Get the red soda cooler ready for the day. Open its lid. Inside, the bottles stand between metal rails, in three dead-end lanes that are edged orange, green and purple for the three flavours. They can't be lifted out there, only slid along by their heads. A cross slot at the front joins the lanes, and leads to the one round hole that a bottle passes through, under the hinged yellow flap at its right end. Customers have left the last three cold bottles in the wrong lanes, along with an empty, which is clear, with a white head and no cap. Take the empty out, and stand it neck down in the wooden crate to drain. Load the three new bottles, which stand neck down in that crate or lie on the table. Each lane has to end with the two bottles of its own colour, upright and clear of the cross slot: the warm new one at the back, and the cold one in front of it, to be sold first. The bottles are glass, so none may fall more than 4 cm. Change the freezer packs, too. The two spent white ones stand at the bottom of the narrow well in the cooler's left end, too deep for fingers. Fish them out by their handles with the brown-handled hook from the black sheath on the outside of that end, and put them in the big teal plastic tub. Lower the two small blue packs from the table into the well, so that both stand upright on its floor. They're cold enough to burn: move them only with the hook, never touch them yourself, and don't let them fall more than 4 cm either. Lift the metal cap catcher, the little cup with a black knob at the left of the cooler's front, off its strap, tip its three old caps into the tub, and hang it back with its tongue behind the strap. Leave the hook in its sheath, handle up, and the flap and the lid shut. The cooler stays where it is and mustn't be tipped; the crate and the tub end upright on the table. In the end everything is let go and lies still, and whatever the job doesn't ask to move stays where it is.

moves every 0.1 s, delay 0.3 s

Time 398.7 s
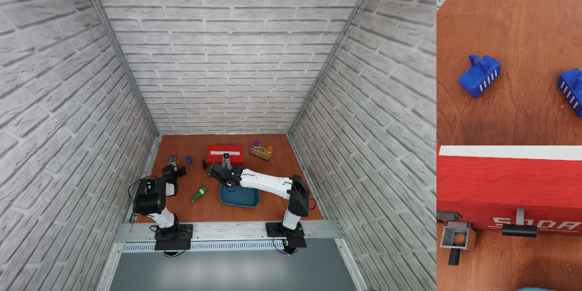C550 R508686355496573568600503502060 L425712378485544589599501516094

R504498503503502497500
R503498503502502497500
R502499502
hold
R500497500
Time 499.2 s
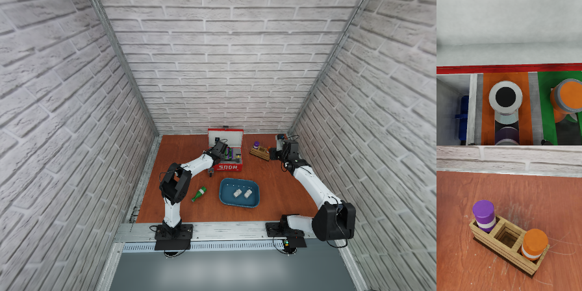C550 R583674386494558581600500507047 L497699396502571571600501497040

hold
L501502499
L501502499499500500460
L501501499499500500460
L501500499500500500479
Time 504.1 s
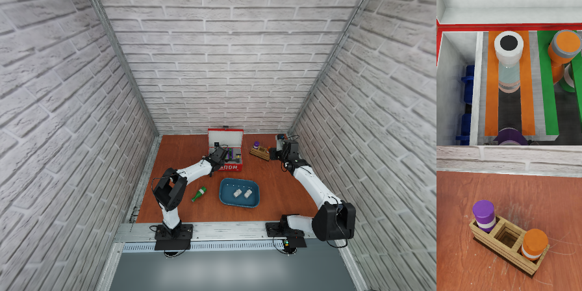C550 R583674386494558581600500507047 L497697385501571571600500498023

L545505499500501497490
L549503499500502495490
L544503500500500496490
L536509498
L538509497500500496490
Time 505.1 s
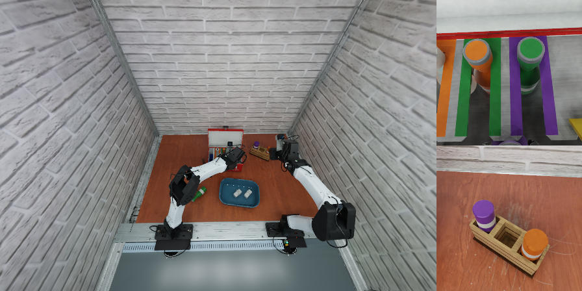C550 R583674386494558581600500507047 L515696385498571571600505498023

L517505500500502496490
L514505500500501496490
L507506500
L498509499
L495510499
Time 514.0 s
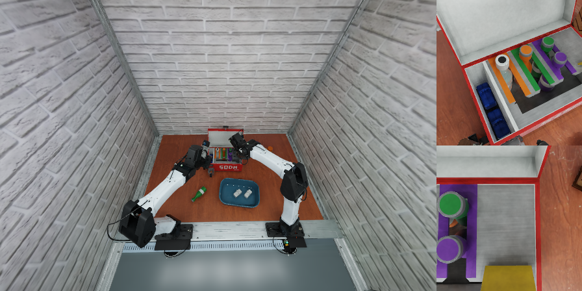C550 R532690386502587550600499496052 L484673372536558574590501456035

R499502504
R499502503
R499502502
hold
hold
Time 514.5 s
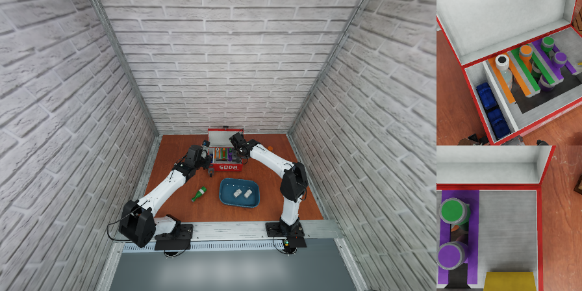C550 R532690387501586550600500497052 L484673372536558574590501456035

hold
R500499501500500500477
R500499501500500500477
R500499501500500500487
R499499500500500500495
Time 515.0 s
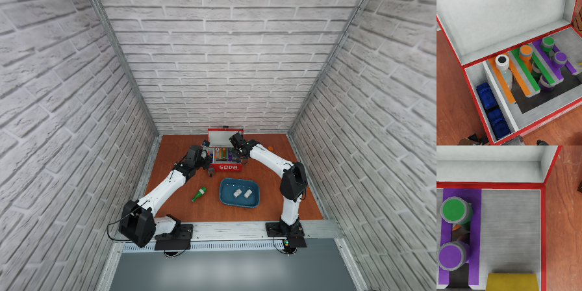C550 R532691388501587550600500498047 L484673372536558574590501456035

R499499500500500500495
R499499500500500500495
R500499509500500500505
R501498518
R501503525
R501508527
R501510521
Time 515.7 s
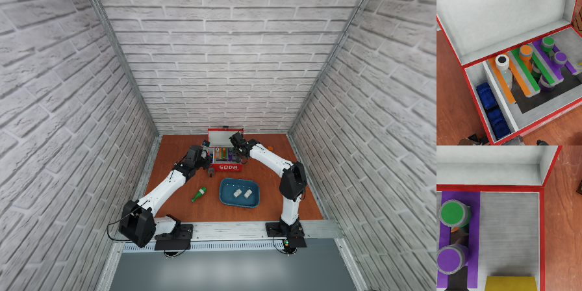C550 R532691389501587550600500498033 L484673372536558574590501456035

R500511516
R500506508
R500502503
hold
hold
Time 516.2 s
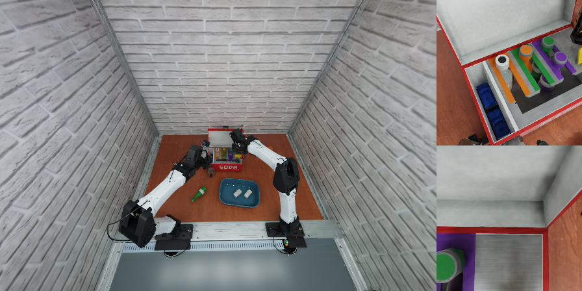C550 R532695399501587549600500498033 L484673372536558574590501456035

R500498500
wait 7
R500499500500500500528
R500499500500500500528
R500499500500500500518
hold
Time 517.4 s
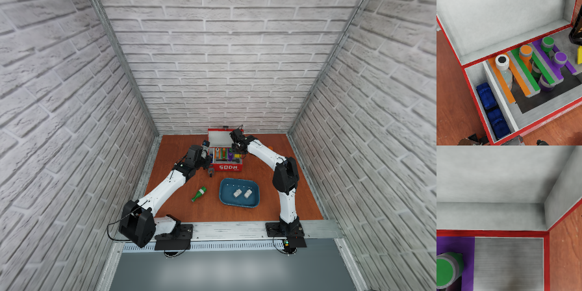C550 R532695399501587549600500498038 L484673372536558574590501456035

hold
R501502499
R500490495
R499479492
R505468492502504505500
R513463493504508511500
R529465491506512516500
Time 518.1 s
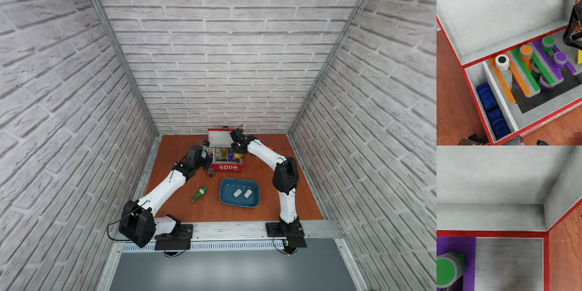C550 R532694399501587549600500498061 L484673372536558574590501456035

R541464490508515520500
R560473493511516516500
R568482496514514510500
R572497497514510501493
R574505499514508494493
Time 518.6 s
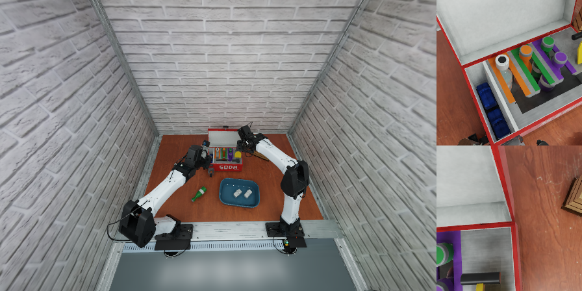C550 R542685396497586552599511487061 L484673372536558574590501456035

R571508503514505488495
R569508505514503484500
R556506510514501485500
R545503514513500486500
R528500519511499490500
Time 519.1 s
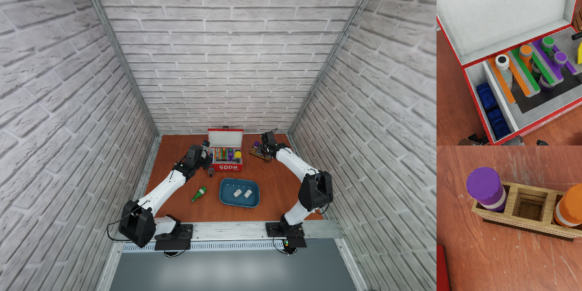C550 R574690393508581558595511472054 L484673372536558574590501456035

R515499520510498493500
R506499516507498495500
R503503509504499497500
R502504504502500498500
R502502502
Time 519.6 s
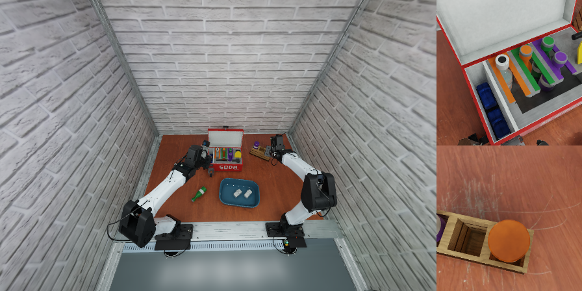C550 R589693397518573565596502472054 L484673372536558574590501456035

R502503501
R502503501
R502504500
R501503500
hold
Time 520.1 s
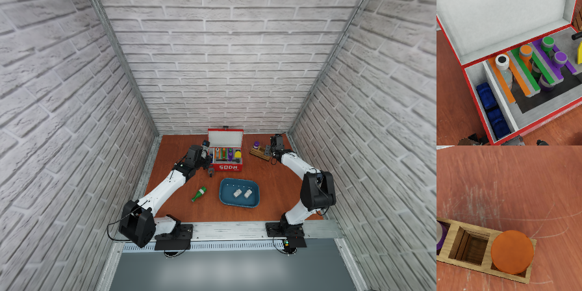C550 R589693399519572567596501473054 L484673372536558574590501456035

hold
hold
R501507506
R503514513
R504521520
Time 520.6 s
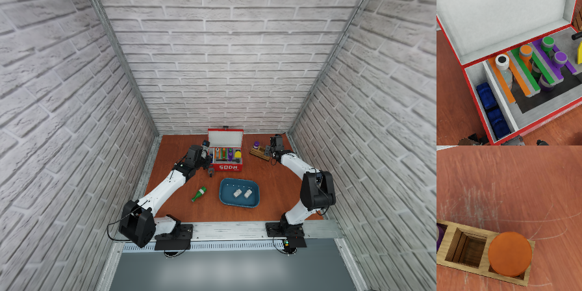C550 R589694399519571568596500472054 L484673372536558574590501456035

R505522525
R505513526503499501500
R504504527505499501500
R501493523507498502500
R498487518506498502500
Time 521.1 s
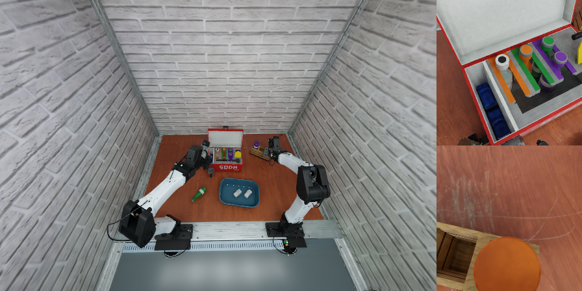C550 R591705403521574564596497471054 L484673372536558574590501456035

R496487512505498502500
R496489510503498502500
R496490508503498502500
R496490508503498502500
R497492506
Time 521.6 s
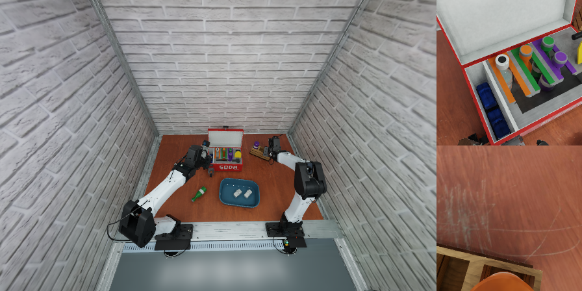C550 R593707407521572566596498471054 L484673372536558574590501456035

R498495504
R499497502
hold
hold
hold
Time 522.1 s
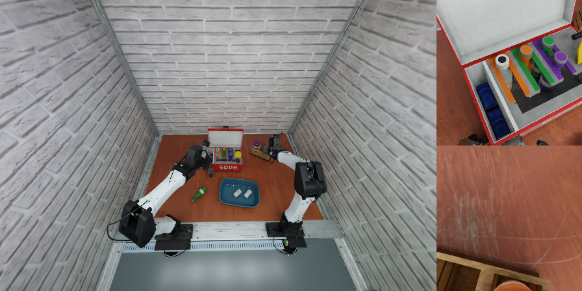C550 R591705409519571568596500473054 L484673372536558574590501456035

R500500500500500499460
R500500500500500499460
R500500500500500500464
R501500500500501500465
R500500500500501500465
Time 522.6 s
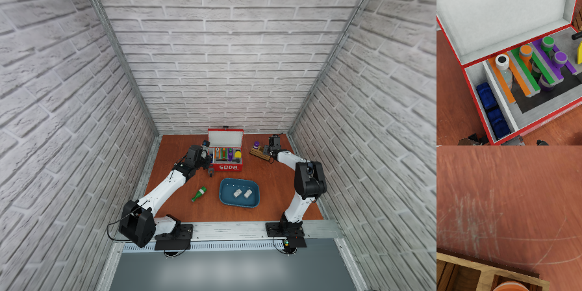C550 R591704409519571568596500473036 L484673372536558574590501456035

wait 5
R501496499
R501493499
R501484499
R501476500
R501460500
R500447498
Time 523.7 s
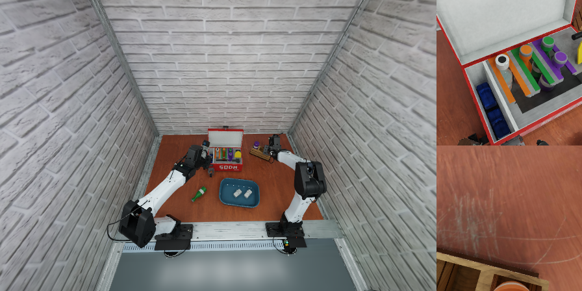C550 R592704409519572567596500473036 L484673372536558574590501456035

R501437496
R501432493
R500443489502501507490
R497459485500501514490
R492476479497502526490
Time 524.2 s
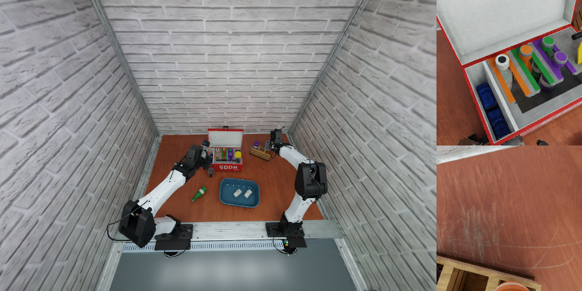C550 R592692411519572567596500473036 L484673372536558574590501456035

R487485476496502535490
R481488473495503542490
R474487472494503546490
R469489471492503548490
R467491470489503549490
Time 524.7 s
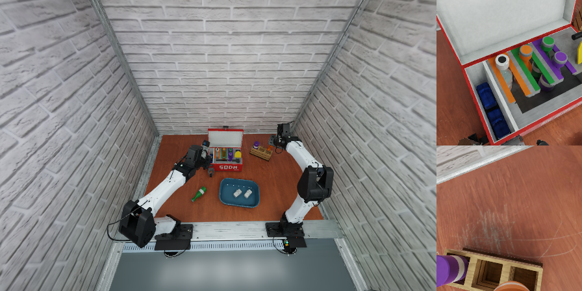C550 R592682408506577564593519467036 L484673372536558574590501456035

R466495468486504548490
R466498466483504547490
R465502465481504547490 L512501498499499494500
R466508464478503547490 L525503496497499489500
R467514463474503546490 L547505493494497478500
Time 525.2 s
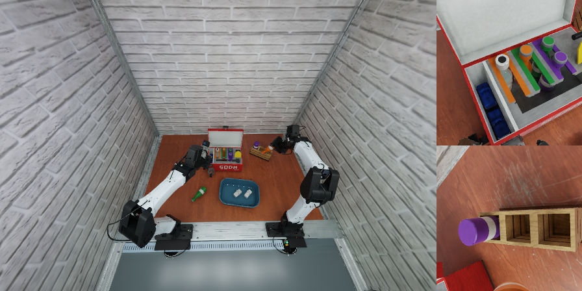C550 R587684399472580553568556452036 L484673372536558574590501456035

R467517463472504546490 L565507492491495469500
R467518464470504545490 L576510493487492462511
R468515463468505545490 L579511494484490458511
R470511466468506545490 L577506496483487455513
R472508466468507545490 L576502498482486454507
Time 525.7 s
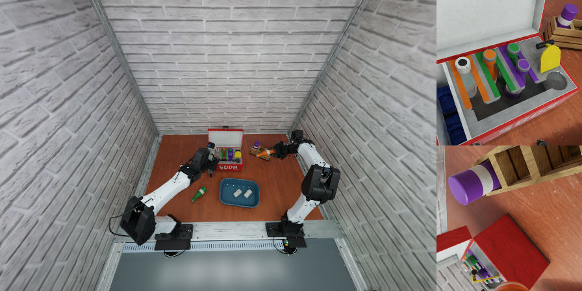C550 R581688390440570538532565431036 L499675368546554570588481456037

R475505468469507541490 L572499501482485453500
R477501472471506538490 L569498504481485454500
R481496477477505532490 L560492510484486458500
R483493480482504527490 L553485516488486461500
R487490484487503521490 L539481521493489470500
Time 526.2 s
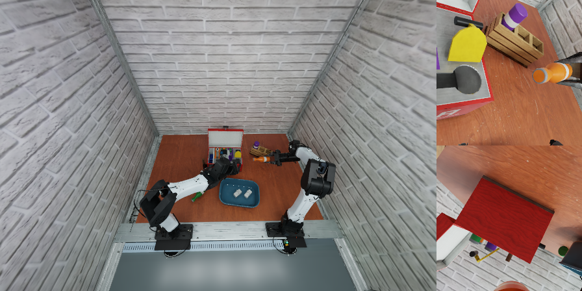C550 R575696381417551523501542409036 L529683363562544565572435476051

R489489487491502516490 L529484522497492479500
R491490489492502513490 L517487517499495487500
R492492489493501512490 L510490511500496492500
R492492489493501511490 L506494507501497495500
R492493489494501511490 L505497506501498496500
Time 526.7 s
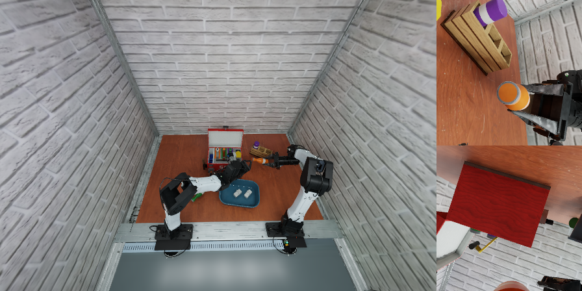C550 R572697379411540520491529405036 L545684367567532567548412494051

R493493490495501509490 L505497506501499497500
R495494493496501507490 L505498505
R497493497499500505490 L505499504
R499494499 L503499503
R500497500 L501499502
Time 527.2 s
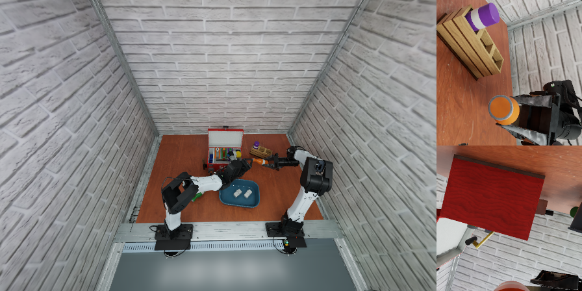C550 R571697376408535519489523403036 L546682369567528569543410495051

hold
hold
hold
hold
hold
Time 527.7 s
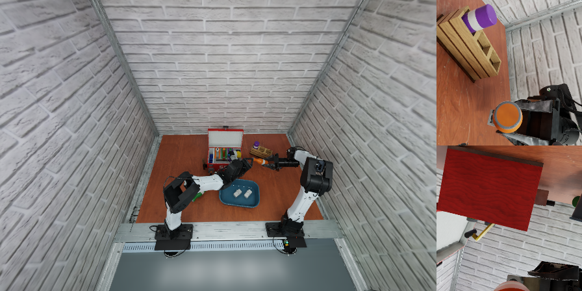C550 R570695375407531519487521403036 L547682370567527569542410495051

L507502504
L514503508500499499500
L518505514
L517507517
L513509515
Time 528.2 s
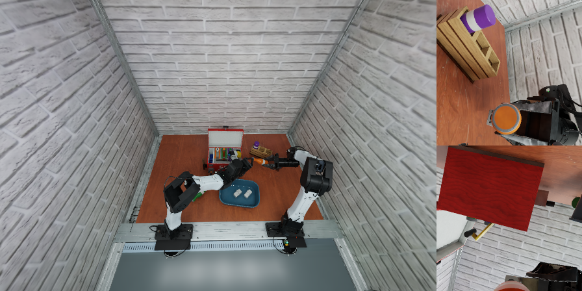C550 R570695376407531519488522403036 L548682371567527569542409494051

L510510513
L505509507
L501506504
L500502501
hold
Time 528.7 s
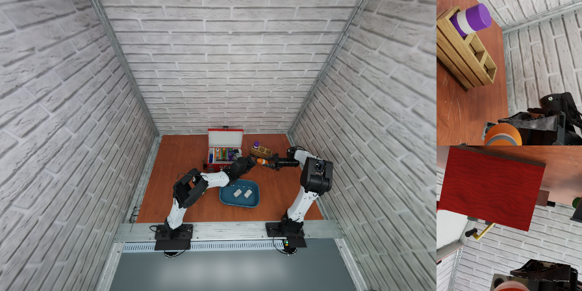C550 R570695376407531519488523403036 L555684376567526570541409494051

L500500500500501500460
L500500500500501500460
L500500500500501500467
L500500500500500500479
L499500501500500500479
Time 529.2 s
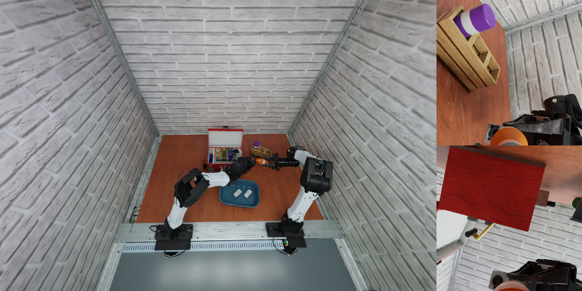C550 R570695376407531519488523403036 L555685377566526570542409495028

L499500501500500500479
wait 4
R500500500499500499525
R500500500499500499525
R500500500500500499522
L501499498
R499501498 L503499496
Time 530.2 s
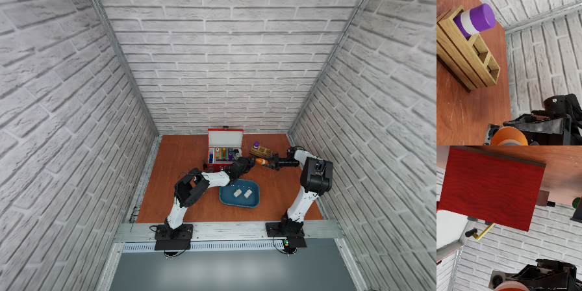C550 R570695376407532519488523403048 L555685377566527570542409495023

L503499497
R507498497 L501499498
R515495495 L501499498
R524491493 L501499498
R530490491 L501499498
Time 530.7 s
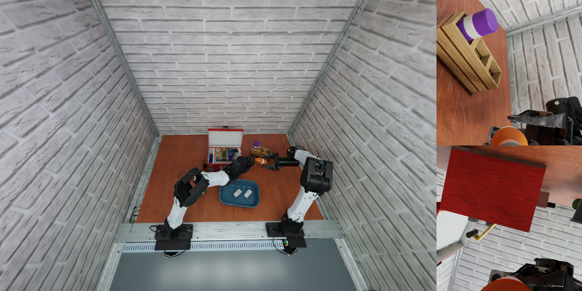C550 R570695376407532519488523403059 L554686378566527570542409495023

R524492489 L502501496502501506490
R516494487498498501500 L502503493504502513490
R505496488498497501500 L501505492506504525490
R499498491498497501500 L500503492509505534490
R498499495498498501500 L497501493512507541490
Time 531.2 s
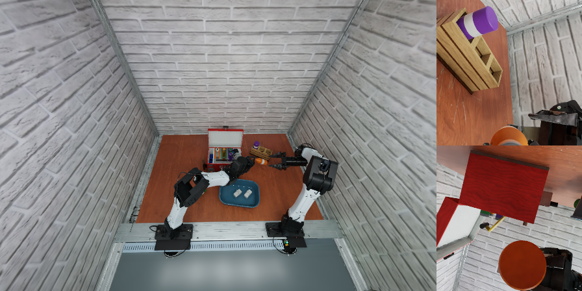C550 R581692376408533523485524404059 L554687377566528570544410495023

R498500497 L493503492513508545490
R499500498 L489508491512510548490
R499500498 L486512490511512549490
L485517491510513549490
L484523492508514550490
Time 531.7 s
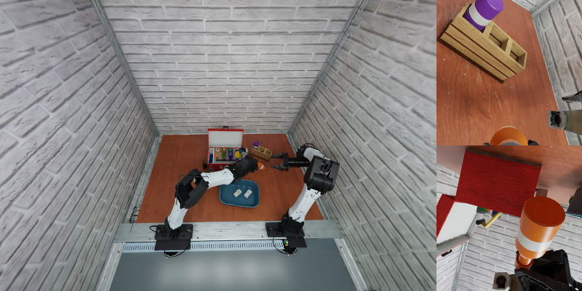C550 R583691374408533521486523404059 L557688373558547567574436481023

L483528493506513545490
L483527493504511539490
L483532495503507528490
L486535498502504519490
L489532500502502512490
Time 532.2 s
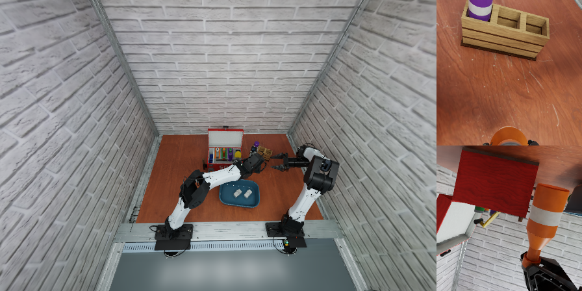C550 R582691373408532520487522403059 L557690370541564564590481461023

L490530501501500508490
L492521502501499506490
L494512503502499504490
L495506504502498503490
L495504504502498502490
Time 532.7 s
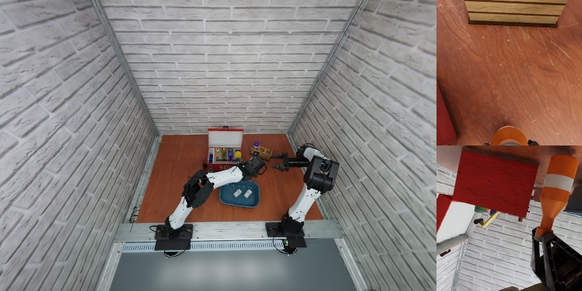C550 R582691373408532520487522403059 L554700368533571562589497455023

L494505503502498503490
L494505503502498503490
L494506502501499503490
L495506501
L497504500
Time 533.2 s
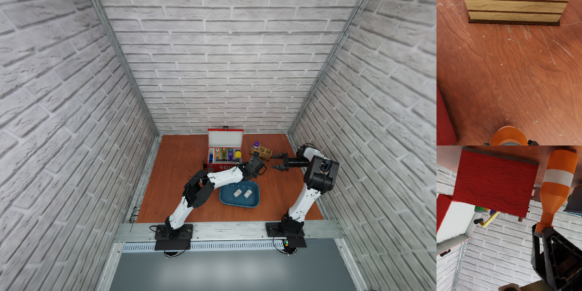C550 R582691373408532520487522403059 L554701369533571563589498455023

L498502500
hold
hold
hold
hold
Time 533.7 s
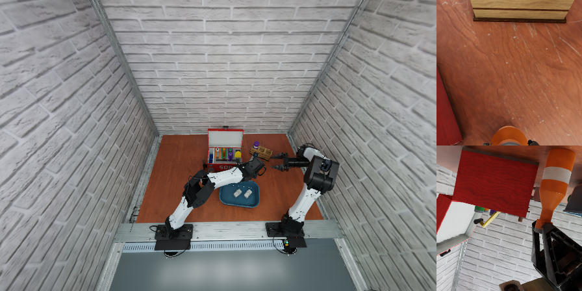C550 R582691373408532520487522403059 L553702369531571564590500456023

hold
hold
L499501500499500500535
L499501500499500500535
L500501499499500500528
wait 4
L497491494
L494482488
L490473485
L487463482
L481457489501498497500
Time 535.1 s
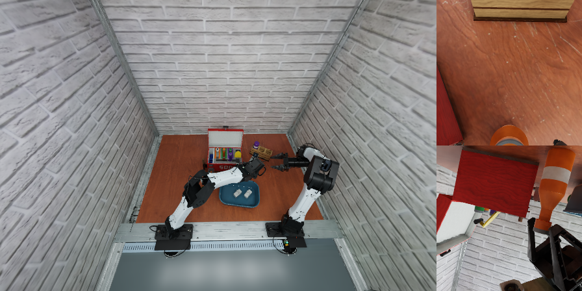C550 R582691373408532520487522403059 L553702369531571563590501456056

L476458498501496496500
L459465515501492497500
L445472527500489499500
L430477540500484500491
L426477545500483499491
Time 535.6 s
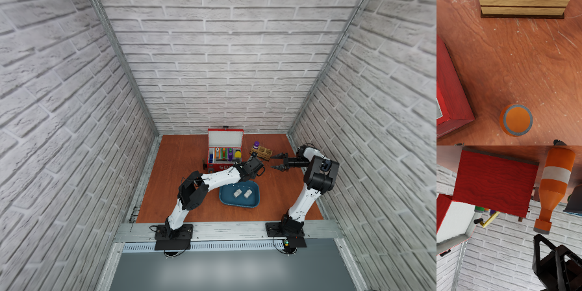C550 R582691373408532520487522403059 L548695365530572563590501456056

L428478544501483499490
L430480543502484499494
L436484542503485498500
L441487541503486498500
L455489536503489498500
